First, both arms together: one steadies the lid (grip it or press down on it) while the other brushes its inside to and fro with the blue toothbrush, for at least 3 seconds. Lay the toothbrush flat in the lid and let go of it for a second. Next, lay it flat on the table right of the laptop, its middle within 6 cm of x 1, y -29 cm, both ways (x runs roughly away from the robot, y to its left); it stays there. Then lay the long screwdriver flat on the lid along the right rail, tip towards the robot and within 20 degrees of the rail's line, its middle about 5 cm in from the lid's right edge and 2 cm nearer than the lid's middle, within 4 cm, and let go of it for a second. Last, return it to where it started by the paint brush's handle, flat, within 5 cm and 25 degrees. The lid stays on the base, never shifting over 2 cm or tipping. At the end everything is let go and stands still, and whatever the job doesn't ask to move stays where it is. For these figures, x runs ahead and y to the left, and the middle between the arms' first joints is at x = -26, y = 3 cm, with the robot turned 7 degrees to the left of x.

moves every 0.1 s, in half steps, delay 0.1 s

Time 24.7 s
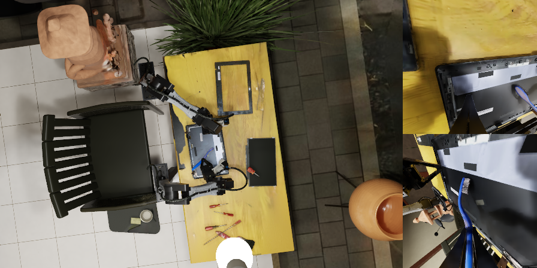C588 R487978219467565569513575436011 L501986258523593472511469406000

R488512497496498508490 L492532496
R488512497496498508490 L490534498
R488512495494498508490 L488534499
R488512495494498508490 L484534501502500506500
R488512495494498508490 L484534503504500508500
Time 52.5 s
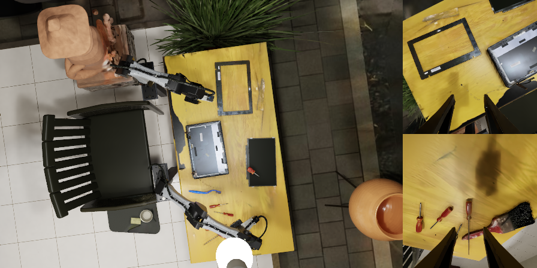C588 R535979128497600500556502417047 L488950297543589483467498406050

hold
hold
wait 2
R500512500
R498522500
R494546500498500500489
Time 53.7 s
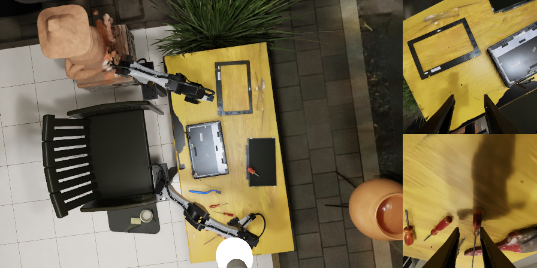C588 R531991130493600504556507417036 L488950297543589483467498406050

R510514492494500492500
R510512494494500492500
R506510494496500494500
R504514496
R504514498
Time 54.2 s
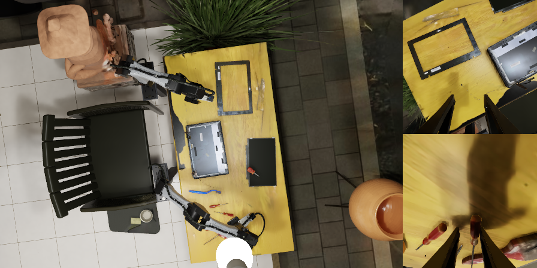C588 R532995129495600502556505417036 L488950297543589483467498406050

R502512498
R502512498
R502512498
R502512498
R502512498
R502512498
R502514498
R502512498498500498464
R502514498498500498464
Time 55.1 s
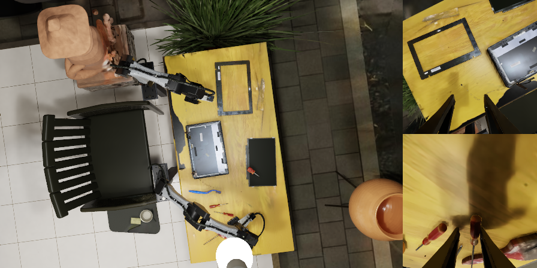C588 R532995129496600502556504417036 L488950297543589483467498406050

R498512504500500500484
R496512504500500502486
R496512504500500502486
R496512504500500502486
R496512504
R496512504
R496512504
R496512504
R496512504
R496512502
R496512502
R496512502
R496500502
R496488502500500500490
R496456502498500496490
R496422504496500494490
R496370508494500490490
R500320508491500484490
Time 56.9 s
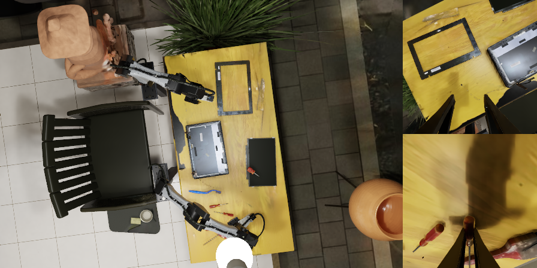C588 R532994128496600501556503417014 L488950297543589483467498406050

R498304542489508479490
R482316583491518482490
R462378636498526490490
R454432662502532496490
R454468664504540498490
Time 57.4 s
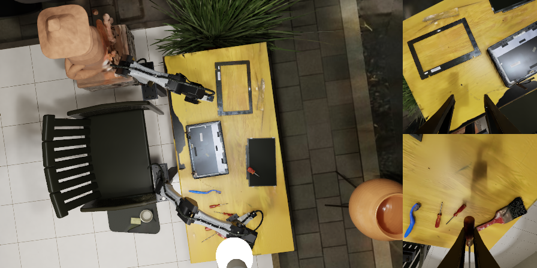C588 R530968142504600498552496415014 L488950297543589483467498406050

R467476655502546494490
R475470647501550488490
R477466647499550486490
R477464649501552486490
R475468651501552486490
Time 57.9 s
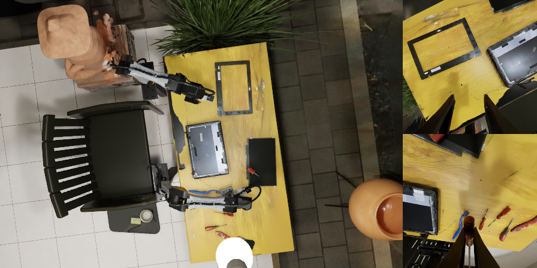C588 R522968173499600501538501407014 L488950297543589483467498406050

R473478647503552488490
R473486643503552488490
R483516607503546486490
R490544576503540486490
R502564536503532486490
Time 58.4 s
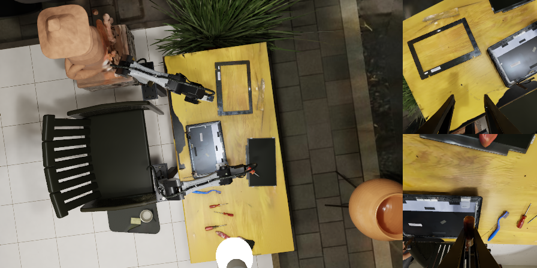C588 R514970205498600501519501402014 L488950297543589483467498406050

R517566513503524482490
R528554507503516480490
R532546507503510482490
R534530508501506482490
R530522505501506486490
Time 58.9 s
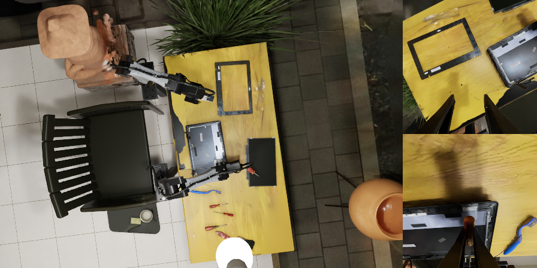C588 R511986208499600501507501400014 L488950297543589483467498406050

R522514503501504488490
R520510503500504490490
R516506503498504492490
R516502503498504492490
R516502501498504492540
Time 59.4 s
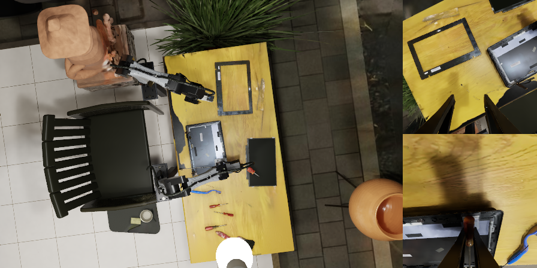C588 R512989208501600502507502400014 L488950297543589483467498406050

R516502503498504492540
R514500501498504492533
R510502494496504494500
R510502494496504494500
R510502492496504494500
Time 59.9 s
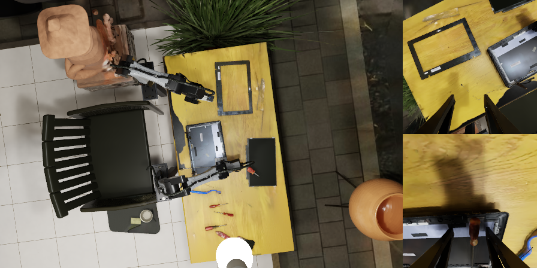C588 R513989210502600504507504400055 L488950297543589483467498406050

R510502492496504494500
R510502492496504494500
R510502492496504494500
R510502492496504494500
R510502492496504494500
R510502492496504494500
R510502492496504494500
R510502492496504494500
R510502492496504494500
R510502492496504494500
R510502492496504494500
R510502492496504494500
R510502492496504494500
R510502492496504494500
R510502492496504494500
R510502492496504494500
R510502492496504494500
R510502492496504494500
R510502492496504494500
R510502492496504494500
R510502492496504494500
R510502492496504494460
R510502492496504494460
R508502496498504496462
R508500500500504496483
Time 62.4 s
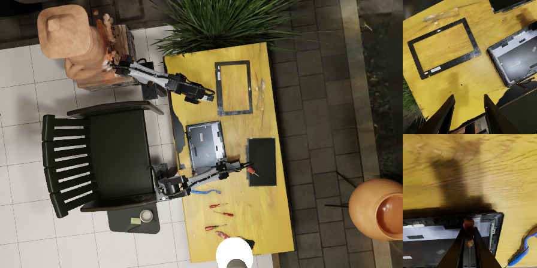C588 R514989209503600502507501400015 L488950297543589483467498406050

R506502500500504496486
R506502500500502496486
R506500500500502496486
R506502500
R506500500
R506502500
R506502500
R506502500
R506500500
R506502500
R506500500
R506490500
R506478500
R506446500
R506412500
R513368483498498494490
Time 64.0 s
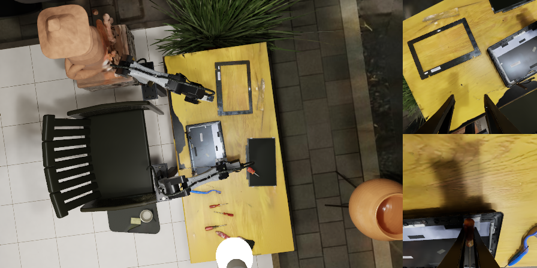C588 R514987209503600502506501400014 L488950297543589483467498406050

R514340463498496494490
R516362411496486496490
R514398371494476498490
R511444342490466502490
R515466341490458502490
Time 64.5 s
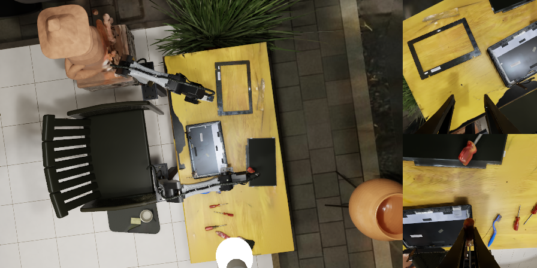C588 R521968195506600501508501400014 L488950297543589483467498406050

R529472347490452498490
R537480350490448498490
R539486348490448500490
R539486348490448498490
R537484348488448497490
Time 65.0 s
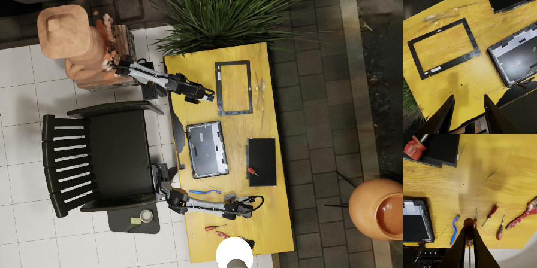C588 R527966161507600498526497404014 L488950297543589483467498406050

R535484349488448497490
R530504363492450502490
R526524377496454508490
R511558424501464514490
R502580466507472518490
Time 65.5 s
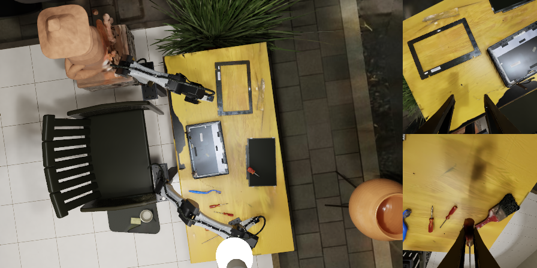C588 R536970130509599495547491412014 L488950297543589483467498406050

R490586498511480521490
R496582508509486516490
R500566506506492510490
R502550506504494504490
R504532504
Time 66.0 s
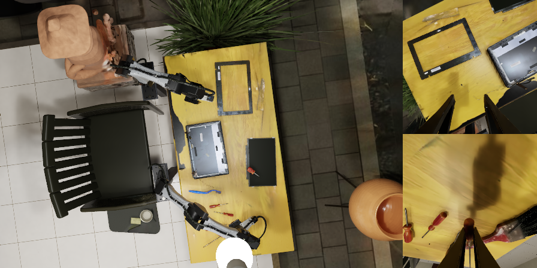C588 R534988127497600501554502416014 L488950297543589483467498406050

R506522502
R506518502
R506516504
R504510504
R504504504
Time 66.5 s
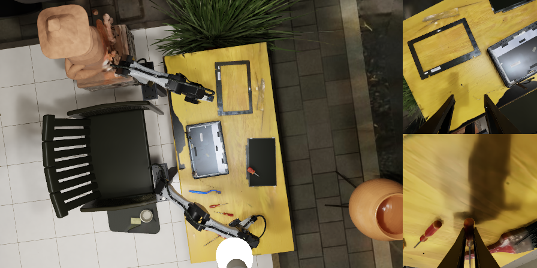C588 R534993127497600500554502416014 L488950297543589483467498406050

R502500506502496500528
R500498506502496500528
R500498506502496500523
R500498506
R500496508
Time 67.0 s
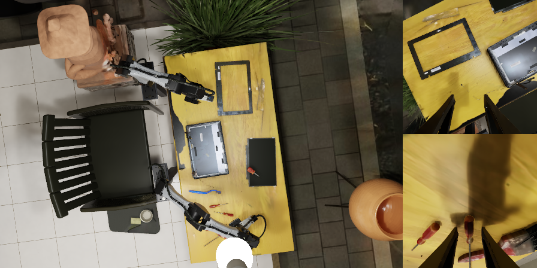C588 R534994126497600500554502416041 L488950297543589483467498406050

R500496506
R500496508
R498496508
R500496508
R500496506
R500494506
R500494506
R500494506
R500494506
R500494506
R500494506
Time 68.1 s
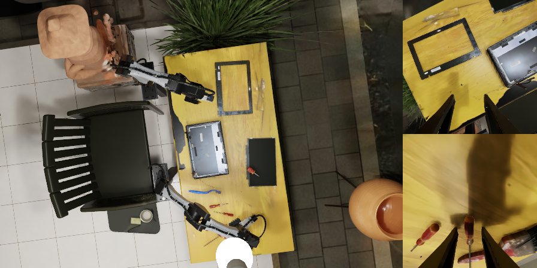C588 R534994126497600500555502416041 L488950297543589483467498406050

R500494506
R500494506
R500494506
R500494506
R500494506
R500494506
R500494506
R500494506
R500494506
R500494506
R500494506
R500494506
R500494506
R500494504
R502494502
R502494502
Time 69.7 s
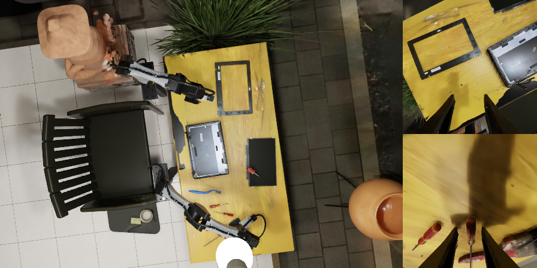C588 R534994127497600501555503417041 L488950297543589483467498406050

R504494500
R504494500
R504484500
R504476498
R504448498496500496500
R504426498496500494500
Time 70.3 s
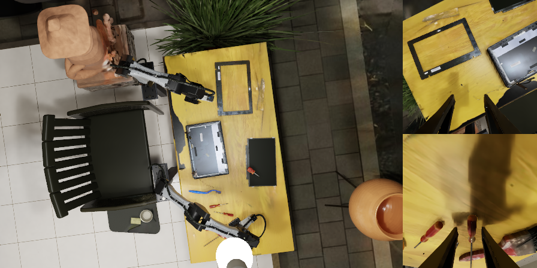C588 R534993127497600501556503417041 L488950297543589483467498406050

R494396504496500494500
R486368507494500492500
R469360513494500490500
R457362518494500490500
R455384518494500492500
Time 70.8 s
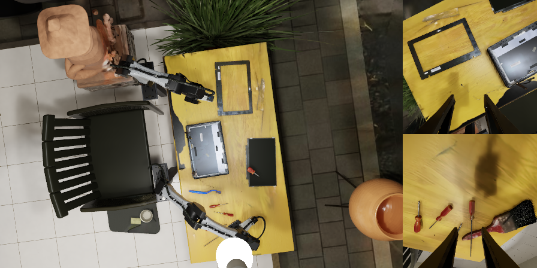C588 R533977128500600500556500417041 L488950297543589483467498406050

R455414516496500494500
R465448510
R474464507
R486472501
R490474500
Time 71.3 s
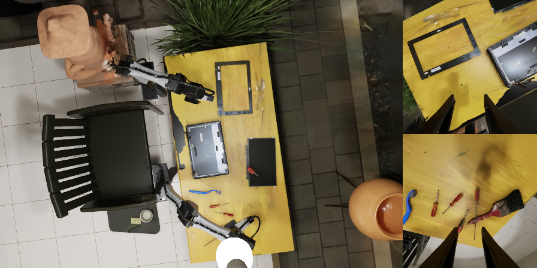C588 R528965131502600499556498417041 L488950297543589483467498406050

R492474498
R492474498496502494500
R494474498496502494500
R494474498496502494500
R498474496496502494500
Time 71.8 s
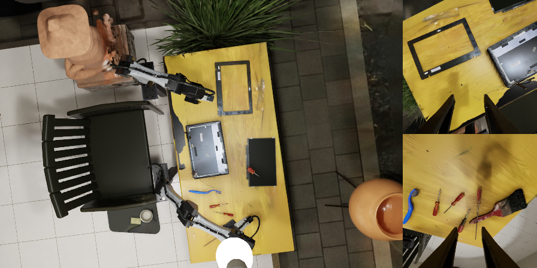C588 R527965131500600499556499417041 L488950297543589483467498406050

R498474494496502494500
R496474494496502494500
R498474494496502494500
R498474496496502492500
R498474496496502492500
R498474494496502492500
R500474494494502492500
R500474496494502492500
R500474496494502492500
R498474494494502492500
R500474492494502492500
R500474492494502492500
R500474492494502492500
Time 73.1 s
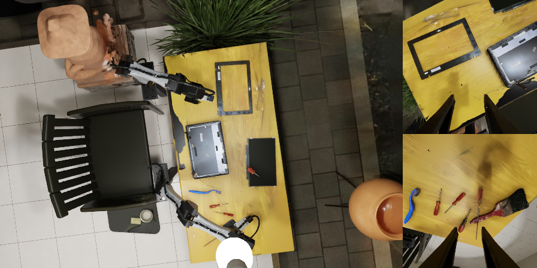C588 R526965132500600500556500417041 L488950297543589483467498406050

R500474492494502492500
R500474492494502492500
R500474492494502492500
R500476494494502494500
R502484494
R500496496
R500502496
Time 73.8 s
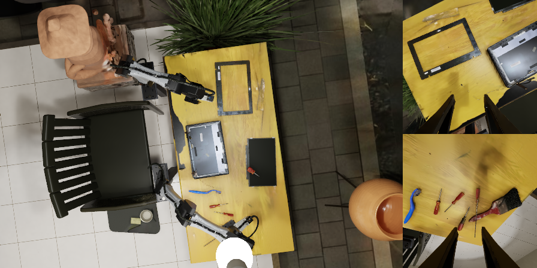C588 R526962132503600498556496417041 L488950297543589483467498406050

R500502496
R500502496
R500502494
R500502494
R500502496
R500502496
R500502496
R500502496
R500502496
R500502496
R500502496
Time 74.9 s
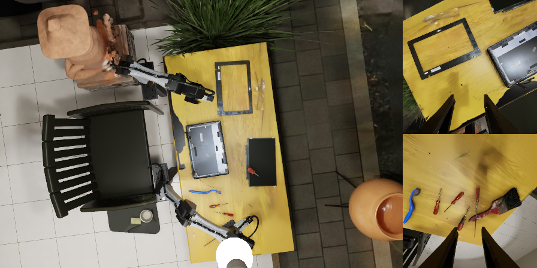C588 R526962131503600498556496417041 L488950297543589483467498406050

done
